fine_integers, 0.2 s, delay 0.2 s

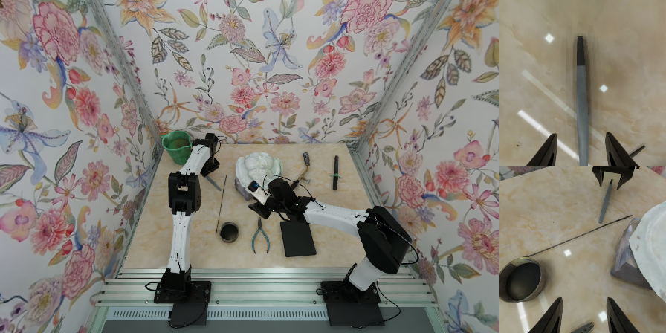R 304 47 136, 40 69 -61, 86 -50 1, 41. L 523 279 57, 18 19 -97, 69 -73 -1, 43. Camera -133 61 901, 64 0 -77, 0 -100 0
30407,4698,13631,-21490,-12374,-10681,4064,52349,27891,5716,-27983,-11129,-3647,4258

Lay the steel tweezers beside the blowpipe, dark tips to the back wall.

30248,4630,13421,-21549,-12434,-10567,4130,52935,28255,5106,-27994,-11147,-3716,4294
